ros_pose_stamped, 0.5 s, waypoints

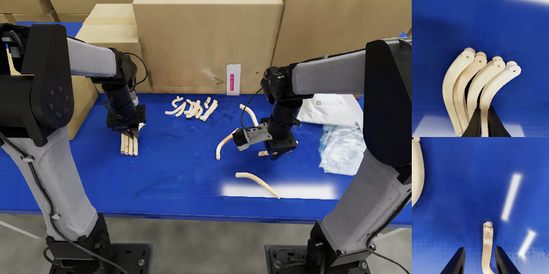R 281 -173 26, -4 -2 -100, 99 14 -4, 36. L 344 229 17, -2 0 -100, 15 -99 0, 9. Camera -75 3 562, 60 1 -80, 1 -100 -1
right_pose: {position: {x: 0.2814, y: -0.1733, z: 0.0255}, orientation: {x: -0.656, y: -0.755, z: 0.019, w: 0.010}}
right_gripper: {position: 0.0364}
left_pose: {position: {x: 0.3444, y: 0.2288, z: 0.0170}, orientation: {x: 0.997, y: 0.077, z: -0.011, w: 0.001}}
left_gripper: {position: 0.0089}

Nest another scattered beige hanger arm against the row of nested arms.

right_pose: {position: {x: 0.2891, y: -0.1722, z: 0.0166}, orientation: {x: -0.666, y: -0.746, z: 0.003, w: 0.000}}
right_gripper: {position: 0.0360}
left_pose: {position: {x: 0.3445, y: 0.2294, z: 0.0162}, orientation: {x: 0.997, y: 0.075, z: -0.013, w: 0.000}}
left_gripper: {position: 0.0000}
